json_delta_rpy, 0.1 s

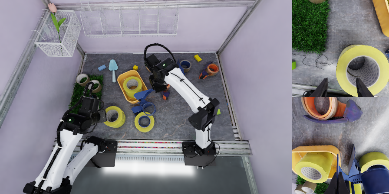R 330 -32 177, 9 13 -99, -92 -37 -13, 3. L 173 283 147, 37 5 -93, 15 -99 0, 46. Camera 0 0 851, 38 3 -93, 2 -100 -3

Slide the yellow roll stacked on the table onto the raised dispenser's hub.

{"right": {"grip": 0.00}, "left": {"position": {"x": -1.3, "y": 0.5, "z": -9.0}, "rotation": {"roll": 0.0, "pitch": 0.2, "yaw": 0.0}}}
